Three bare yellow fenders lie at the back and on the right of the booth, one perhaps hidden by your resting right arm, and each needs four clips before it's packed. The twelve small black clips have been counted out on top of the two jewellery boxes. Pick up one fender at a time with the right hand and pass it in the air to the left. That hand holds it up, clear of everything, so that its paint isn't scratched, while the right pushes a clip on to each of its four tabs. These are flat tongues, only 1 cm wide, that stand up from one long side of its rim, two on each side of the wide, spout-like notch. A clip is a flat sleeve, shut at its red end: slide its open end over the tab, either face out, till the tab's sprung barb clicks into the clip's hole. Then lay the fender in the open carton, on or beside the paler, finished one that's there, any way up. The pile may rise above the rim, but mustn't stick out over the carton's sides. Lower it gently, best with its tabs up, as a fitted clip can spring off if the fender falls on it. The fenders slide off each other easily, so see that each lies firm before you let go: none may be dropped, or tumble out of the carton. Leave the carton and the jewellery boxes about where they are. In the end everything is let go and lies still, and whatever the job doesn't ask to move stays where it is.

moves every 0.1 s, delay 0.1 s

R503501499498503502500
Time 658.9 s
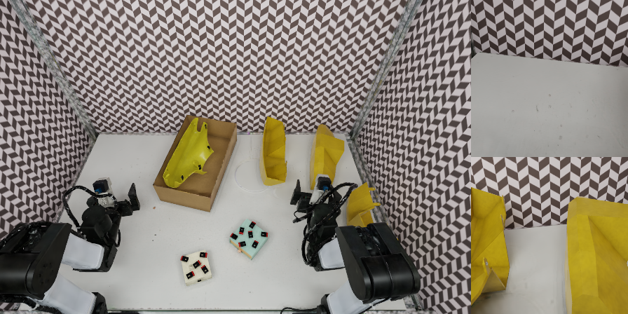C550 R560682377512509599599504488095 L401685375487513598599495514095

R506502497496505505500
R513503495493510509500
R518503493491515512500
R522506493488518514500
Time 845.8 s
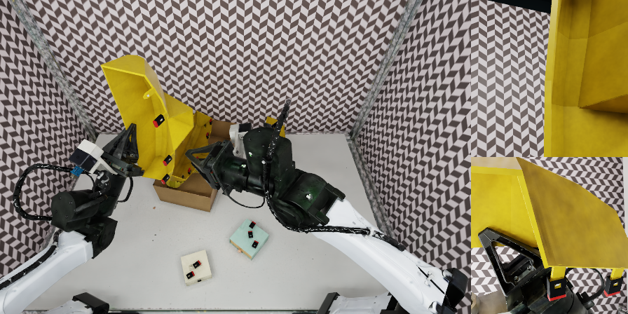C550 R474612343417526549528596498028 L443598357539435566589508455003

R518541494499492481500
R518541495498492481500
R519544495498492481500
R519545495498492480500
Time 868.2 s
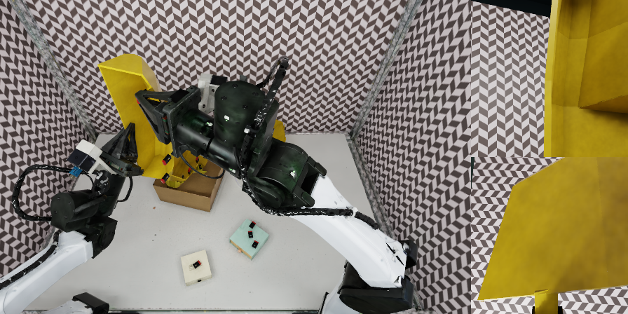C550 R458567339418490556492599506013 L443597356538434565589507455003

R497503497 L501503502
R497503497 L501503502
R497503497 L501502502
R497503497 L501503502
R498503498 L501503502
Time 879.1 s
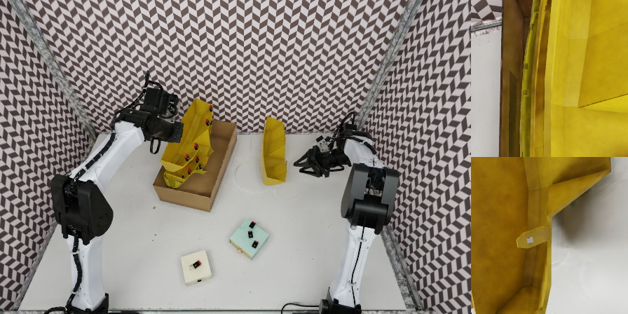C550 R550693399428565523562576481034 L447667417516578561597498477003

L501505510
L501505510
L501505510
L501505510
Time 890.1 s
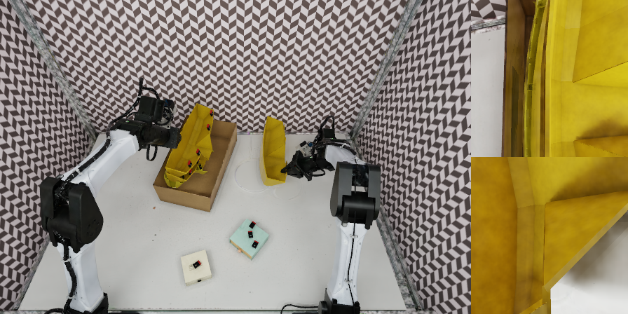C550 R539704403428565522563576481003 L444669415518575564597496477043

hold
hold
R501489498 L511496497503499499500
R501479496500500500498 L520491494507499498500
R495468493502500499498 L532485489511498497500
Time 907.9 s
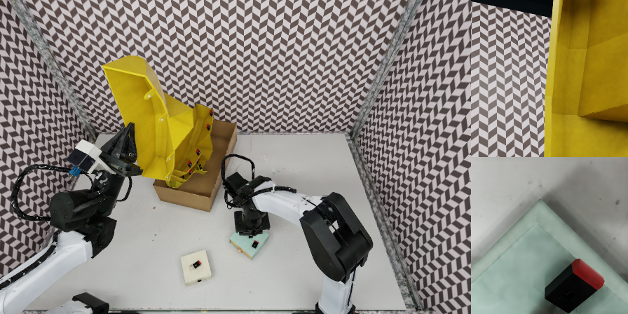C550 R509707344498600503599502510014 L443597356539434565589508455003

R490451507515494505490
R488455504518489501490
R487459503521485497490
R487459505525484495490
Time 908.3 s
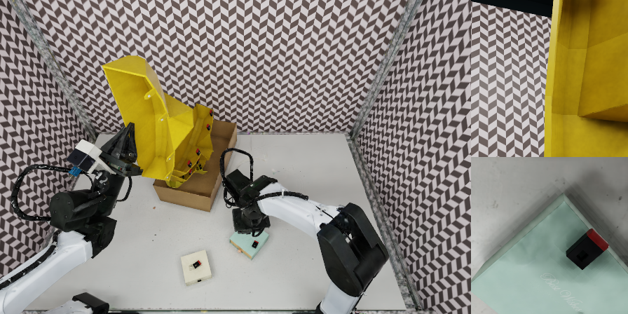C550 R505698343493599513598504519013 L443597356539434565589508455003

R489459508527484495490
R491461509528484495490
R491462509529484495490
R490461510529484496490
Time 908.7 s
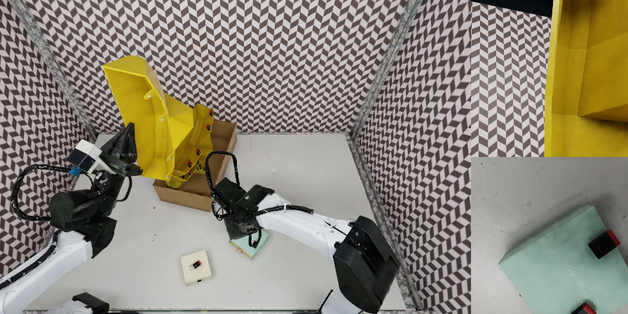C550 R501691341494595531593494537013 L443597356539434565589508455003

R488459511530484496490
R488457512530484497490
R487456511530484497490
R487455511530485498490
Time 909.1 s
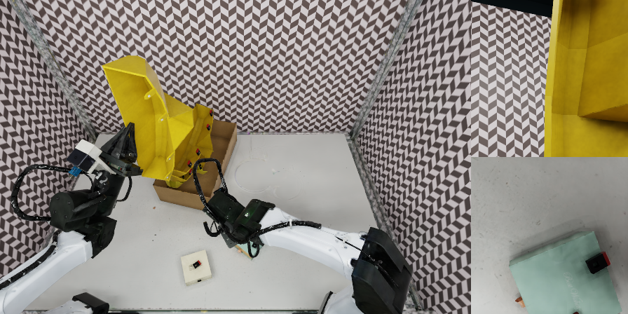C550 R498685341491587549583479552013 L443597356539434565589508455003

R486454510530485498490
R485454510530485498490
R485453510530485499490
R485451509530485500490
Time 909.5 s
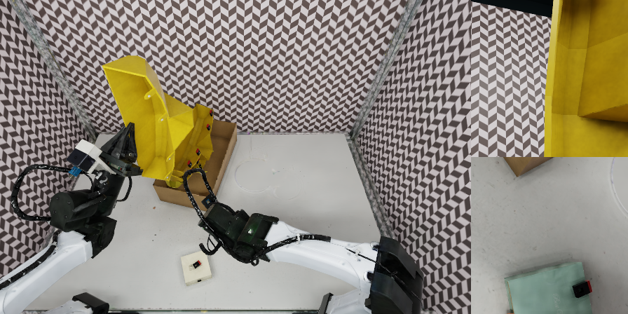C550 R494679340484575564571463561013 L443597356539434565589508455003

R484450508530485500490
R483448507531485501490
R483448507530485501490
R483447506530485501490
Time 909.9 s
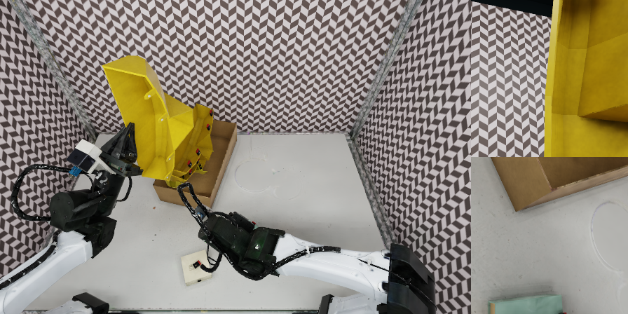C550 R490673340474561575555446564013 L443597356539434565589508455003

R482444506530485502490
R482443504530484503490
R482443503529484504490
R482441502529484504490
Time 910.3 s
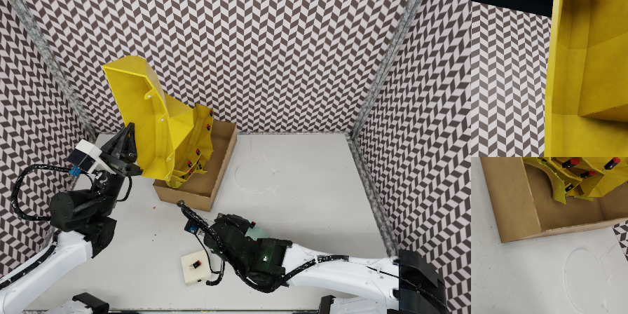C550 R485666340462546580540430559013 L443597356539434565589508455003

R481440500529484504490
R481440498528483505490
R481440497528482505490
R481440495528482505490
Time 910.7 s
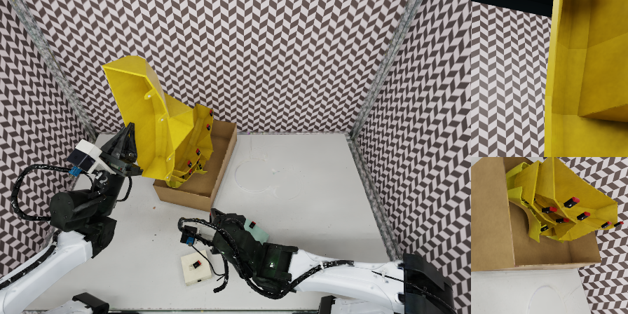C550 R480659340450532580525416549013 L443597356539434565589508455003

R482439495528481505490
R483439495527481505490
R485438494527481505490
R485438492528481506490
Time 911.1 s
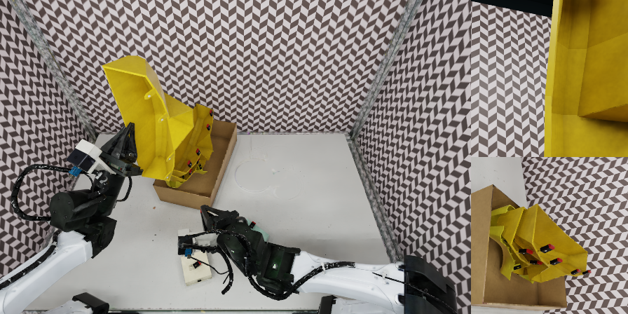C550 R474652339435519574513407535013 L443597356539434565589508455003

R486440490528481505490
R487441490528481505490
R487441489528480505490
R487442489527481505490
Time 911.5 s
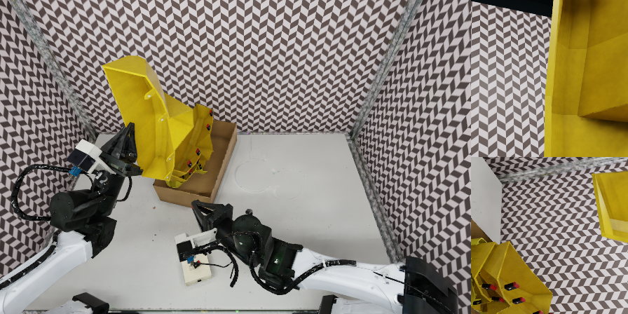C550 R470644337423508563504402517013 L443597356539434565589508455003

R487442488526481505490
R490446490521486506490
R494451492516491508490
R498456494511495509490
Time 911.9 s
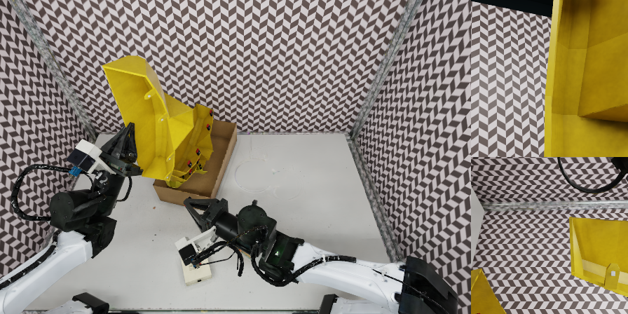C550 R466640335414503551499400503013 L443597356539434565589508455003

R500460496508498510490
R501461499507499510490
R502461500507500510490
R502465500506501509490
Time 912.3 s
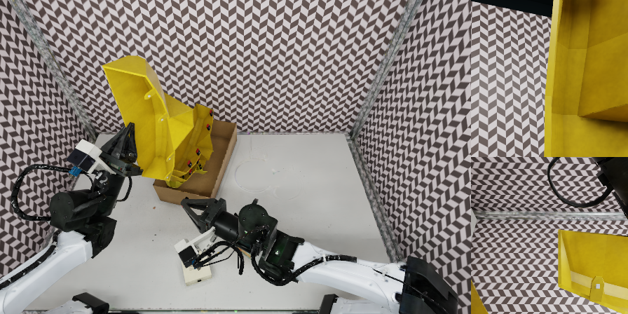C550 R465636334413498548501400499013 L443597356539434565589508455003

R503477500504501506490
R503488500502501504490
R503495500
R503497500
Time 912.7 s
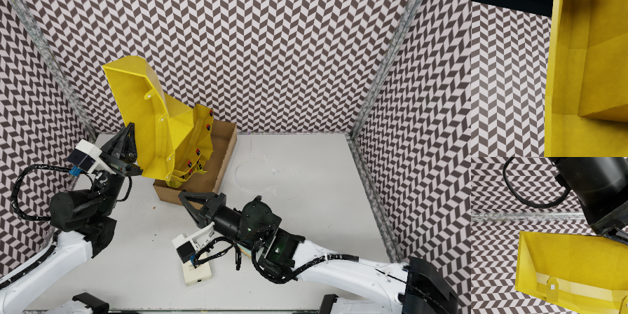C550 R466630334413492548507400495013 L443597356539434565589508455003

R502499500
R501502500
R500503500
R500504500
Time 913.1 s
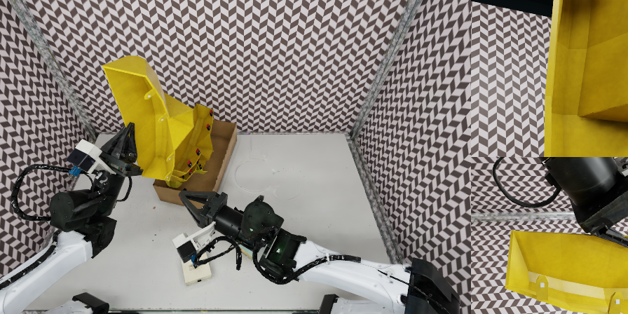C550 R466629334413490548508400495013 L443597356539434565589508455003

R500504500
R487503500
R476503500499501499490
R474502500
R475500503
R480497507
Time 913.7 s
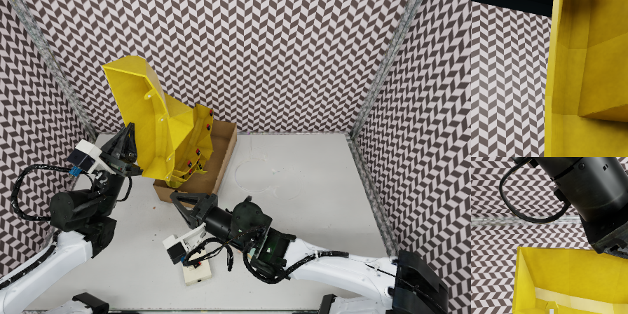C550 R460630334413493548506400496013 L443597356539434565589508455003

R481495509
R483496507
R487498504
R490499504
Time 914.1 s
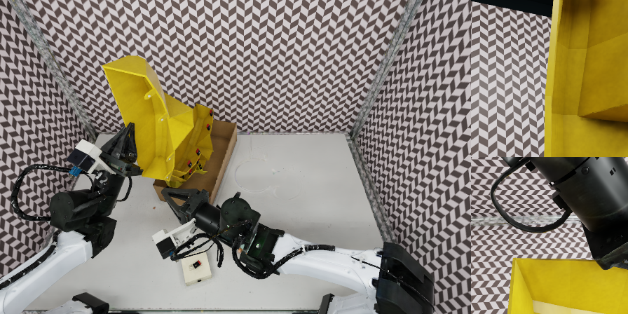C550 R455629336414492550507400496013 L443597356539434565589508455003

R491499505
R490499507
R490499508
R491500508
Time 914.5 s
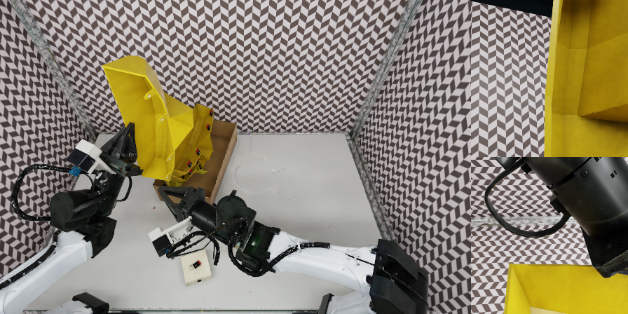C550 R453628337414491550507400496013 L443597356539434565589508455003

R493501507
R495501505
R495501502
R495501501
